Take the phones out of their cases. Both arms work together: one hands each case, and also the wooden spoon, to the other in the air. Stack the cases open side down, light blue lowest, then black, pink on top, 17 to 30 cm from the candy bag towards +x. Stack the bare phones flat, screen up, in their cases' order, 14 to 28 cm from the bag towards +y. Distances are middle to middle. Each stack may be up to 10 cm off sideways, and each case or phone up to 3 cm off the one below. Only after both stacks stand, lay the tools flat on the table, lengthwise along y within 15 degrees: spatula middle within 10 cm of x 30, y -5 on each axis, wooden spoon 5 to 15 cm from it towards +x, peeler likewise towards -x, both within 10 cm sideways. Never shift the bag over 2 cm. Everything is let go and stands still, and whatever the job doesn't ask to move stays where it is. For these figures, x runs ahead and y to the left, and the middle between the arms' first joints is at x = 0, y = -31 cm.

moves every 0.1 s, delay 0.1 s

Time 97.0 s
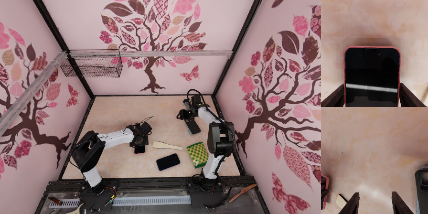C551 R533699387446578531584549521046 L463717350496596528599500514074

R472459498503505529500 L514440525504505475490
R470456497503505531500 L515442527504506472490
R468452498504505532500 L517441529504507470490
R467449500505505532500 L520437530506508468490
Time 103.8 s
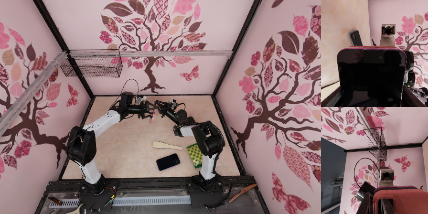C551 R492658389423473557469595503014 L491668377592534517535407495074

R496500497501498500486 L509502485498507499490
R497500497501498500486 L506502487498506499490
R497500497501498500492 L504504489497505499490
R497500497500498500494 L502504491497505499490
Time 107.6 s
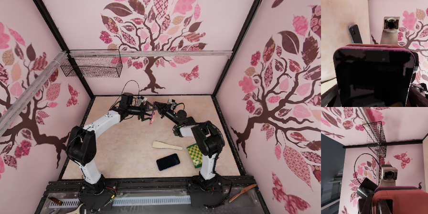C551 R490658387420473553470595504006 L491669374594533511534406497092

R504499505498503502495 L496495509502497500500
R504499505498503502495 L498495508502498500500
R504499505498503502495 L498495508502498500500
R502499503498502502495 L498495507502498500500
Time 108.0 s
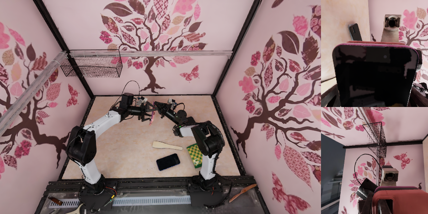C551 R490658387421472554470595504006 L491669374594533511534406497092

R501499502 L496495509502497500500
L494495509502497500500
L494496509502497500500
L493496509501497500500
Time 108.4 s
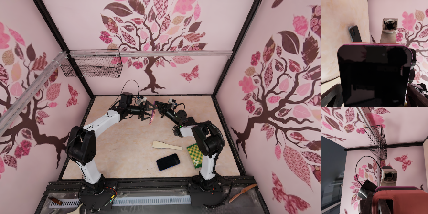C551 R491658388422472556468595503006 L490668376594533513533406496092

L494496508501497500500
L494496508501497500500
L496498506
L498498504
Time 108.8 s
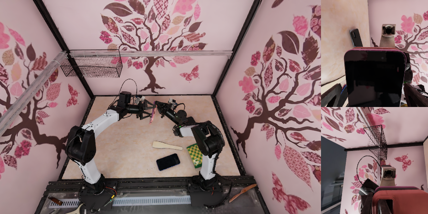C551 R491658388422472556468595503006 L488668378593533515533406497092

L500498503
L500498503
L500498503
L500499502
hold
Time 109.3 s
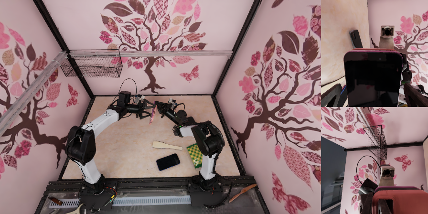C551 R491658388422472556468595503006 L488667378593532516533406496092

hold
hold
hold
hold
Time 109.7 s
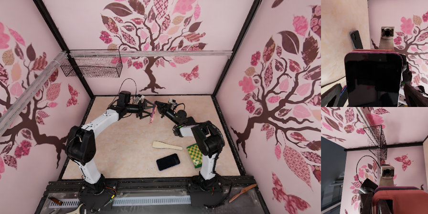C551 R491658388422472556468595503006 L487667378593533516534406497092

L499500501
L498500501
L498500501
hold
L499499500500500500466
L500499500500500500466
L500499500500500500480
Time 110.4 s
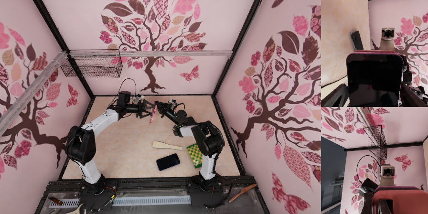C551 R490658388422473556469595502006 L487667379593532517533406496070

L500501500500500500489
L500501500500500500489
L500501500500500500489
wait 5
R508502499 L494499502
R515504497501500499495 L489497504
R522509497501499493495 L480495506501501502490
R529514498500498487495 L472494508502502504490
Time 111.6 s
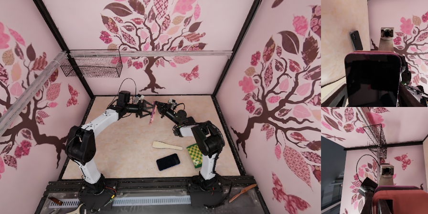C551 R491658388421473554469595503006 L486667379593533516534406497070

R533518501499498479495 L475498500506506507490
R525525500497496473495 L488501484510513509490
R518536499493494469495 L501505469512518511490
R516543501491493467495 L506509464512520513490
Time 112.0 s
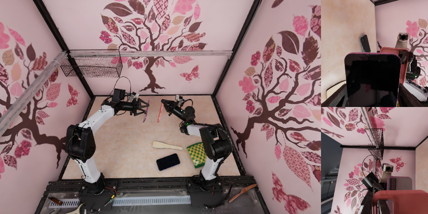C551 R502655389417483554487599510006 L478669381590542516543410491070

R517545503490493467495 L507512464512520514490
R519545501490494467495 L507513466513519515490
R520546499489494467495 L509514466513519515490
R521547496489494467495 L510515465513519515490
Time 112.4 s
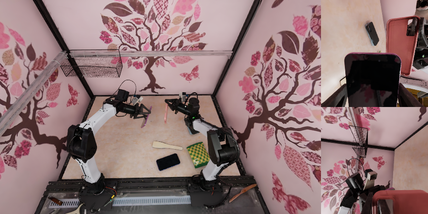C551 R508660393415507552515598511006 L480674372584554505553419474070

R523546494489493467495 L513515464513518515490
R524546491488493467495 L515514463513518515490
R525546490488493468495 L518514461513517514490
R525550489487494468495 L520514459513517514490
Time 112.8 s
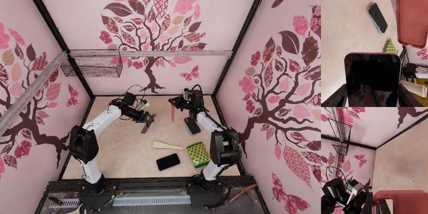C551 R515661396419530551542589514006 L486681363575567497559432456070

R520552488485496475495 L512508468510512510490
R521556488484497475495 L511506469510511510490
R523554488484497474495 L513505468512511510490
R520544490486497479495 L509501473510509508490
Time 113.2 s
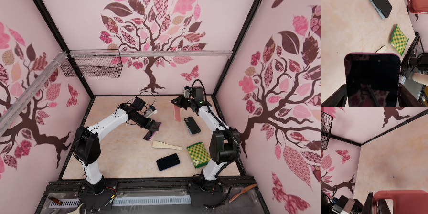C551 R520667397428550548562577514006 L491687354565576494561444444070

R523541490487497478495 L513503468510511509490
R525542489487497476495 L515504469512512509490
R521540489487497480495 L509502475510509507490
R523541488486497478495 L512504471510511509490
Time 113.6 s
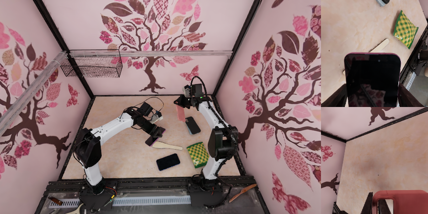C551 R525670399438563548576563515006 L498692345555583493559455433070

R525542487486497476495 L514505471511511510490
R521538487486498480495 L510502477510509508490
R523539487487498479495 L512506474510510509490
R525541486486497476495 L513510473510511511490
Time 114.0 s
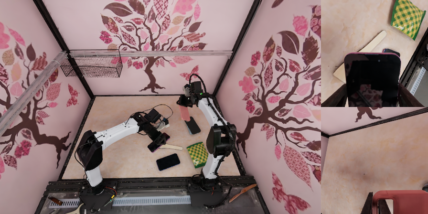C551 R530674400451573547586548515006 L503694337547588495554466423070

R520538486487497480495 L509509480508508509490
R522541486486497478495 L513512476508510511490
R525545484486497476495 L515513475510511512490
R521540485487497480495 L512507482509508509490
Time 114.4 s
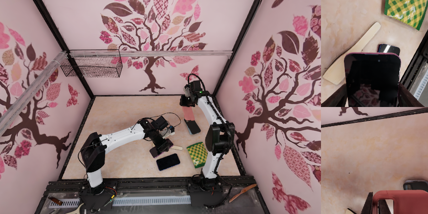C551 R537678402466582547594530515006 L507699330537593497550478416070

R524547485487497479495 L514508478509509510490
R526553485487497478495 L513510478509510511490
R523551484487497480495 L511508483509508509490
R521561482486497484495 L509513482508508509490
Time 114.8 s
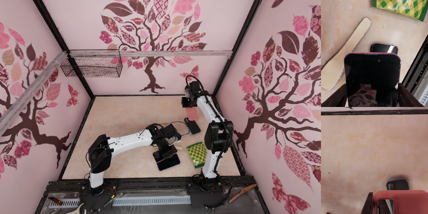C551 R543684403481587546598513516006 L514704323528596501542488410070

R519567482487498487495 L506515484507507509490
R519571483487498489495 L508518485508507509490
R515561484488498491495 L506513489506506507490
R511555486490498494495 L503513492505504505490
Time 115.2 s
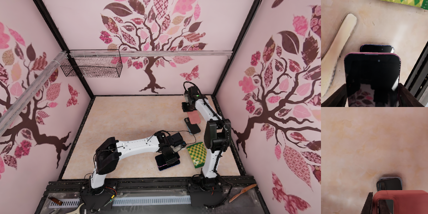C551 R547697402489590542598503518006 L516711317520598504536496407070

R509550486491499496495 L501511497504502502490
R508548484491500497495 L501510500504502501490
R507547484490500498495 L499514500503501501490
R507545483489501498495 L495518499502501502490
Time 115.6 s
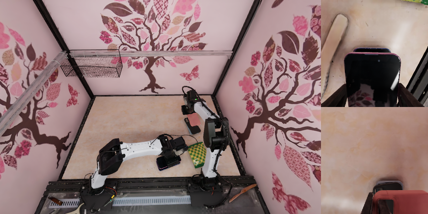C551 R548704403491589544598501519006 L519713317521598506535498406070

R507540482489501498495 L493517497501501503490
R507539480488501498495 L494515497501501503490
R507538479488501498495 L496512497
R506537478488501498495 L495510497
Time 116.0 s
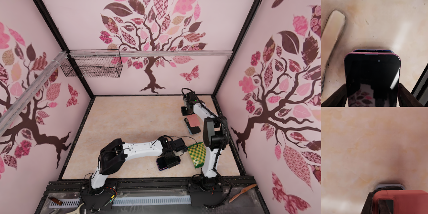C551 R548706404491589545598500519006 L519717317520598506535499406070

R506538477487500498495 L494511496501501503490
R506538477487500498495 L493511496500501503490
R506538477487500499495 L493511496500501503490
R506538476487501499495 L493511496500501503490
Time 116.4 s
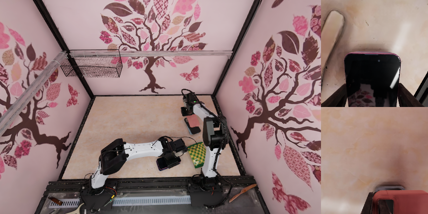C551 R548708404491589545598500519006 L519719317521598506535499406070

R506537476487501499495 L493510496501501503490
R506536476487501499495 L493509496501501503490
R506534476487501499495 L493508496501501503490
R506533476487501499495 L493507496500501503490
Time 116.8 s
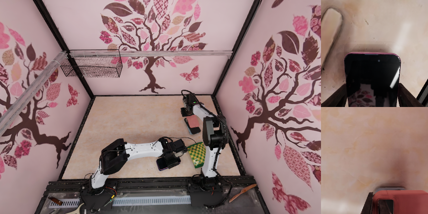C551 R548710404491589546598500519006 L519721317521598506535499406070

R506532476487501499495 L493506496500501503490
R506532475487501499495 L492505495500501503490
R506529477488501499495 L492505496500501503490
R504519483490500499495 L492505496500501503490
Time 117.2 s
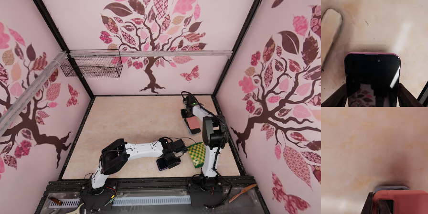C551 R549716401492592540598500519006 L518721317521598506535499406070

R502507490495500499495 L493503496500501503490
R500500496 L493503496500501503490
R499498498 L493503496
R499498498 L494503496
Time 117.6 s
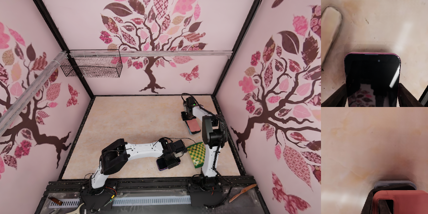C551 R549718399493593536598501518006 L518721317520598507535500406070

R500498498 L494502496
R500498498 L495502496
R500498498 L495502497
R500498498 L496502497
R500498498 L496502497
R500498498 L496502498
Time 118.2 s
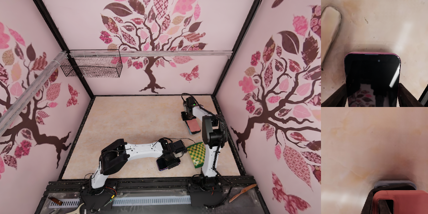C551 R549718398493593536598501518006 L518721317521598508534500406070

R500498498 L496502498
R500498498 L496502498
R500498499 L496502498
L496502498
R500498502 L496502498
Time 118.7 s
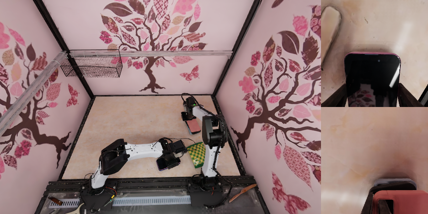C551 R550718398493594535598500518006 L518721317521598508534500406070

R500498502 L496502498
R500498503 L496502498
R499498503 L496502498
R499498503 L496502499
R500498503501500501514 L496502499500500502519
R500498503501500501511 L497501499500500502519
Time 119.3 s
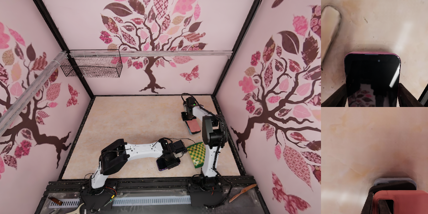C551 R550718397494594534598500518012 L517722317519598507534501406080

R499497503501500501511 L499498499500500501515
R498496503 L508491503501500497500
R498488504503500501500 L517479509502499492500
R498480504505500501500 L521470511503499490500
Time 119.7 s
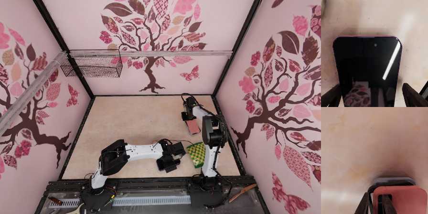C551 R550718397494594534598500518018 L514723314513599505533501405087

R499473502505500501500 L522461516503501490476
R500469500505500502500 L523452521503503490476
R501472493501500501507 L520455533503510490486
R501475488498500501507 L515463543502516490494
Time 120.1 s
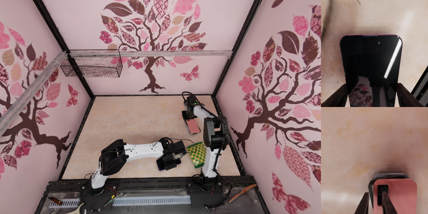C551 R550711396493593537598500518021 L515717316513599505528501404070

R507473489 L509476551501521491494
R513469491499502500500 L506485553500524492494
R526472490499504500515 L508492545500524492504
R536478487499506500515 L510492537501522491500
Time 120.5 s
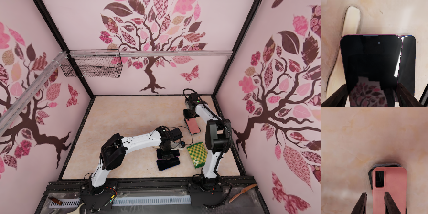C551 R553703392495594535599499517031 L511715330513599500510498401070

R542485483498507499508 L512489532501521489500
R531492487499505499500 L515485525502516488500
R529498483498505499500 L517484524502512488500
R530503479497505500500 L516485524502509488500
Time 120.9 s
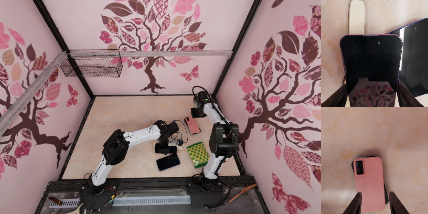C551 R565697389498594535599498510039 L509716335514599495492496400070

R537504475496506500500 L516486525502508488500
R531502480497505500500 L516486523502506489500
R528501479498505500500 L517486520502504489500
R527502476498505499500 L519485516503502489500
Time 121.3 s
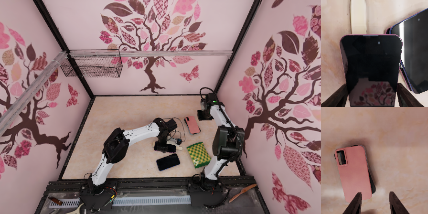C551 R576696383502594533600497503039 L508716338514599493485495401070

R532503471497506499500 L520484514503500489500
R528503477497505500500 L520485514503499490500
R525503476497505500500 L520485514503499490500
R525505472497505500500 L518486513502499491500
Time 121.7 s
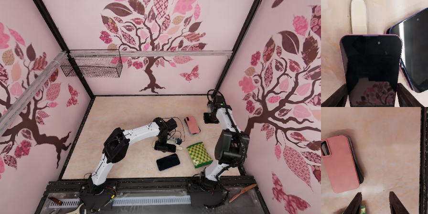C551 R585695376505595531600496496039 L509715338517598493484496401070

R528506465496507500500 L512491510502499493500
R523505472497506500500 L506497506501499496500
R521505473497505500500 L502501502
R520507470497505501500
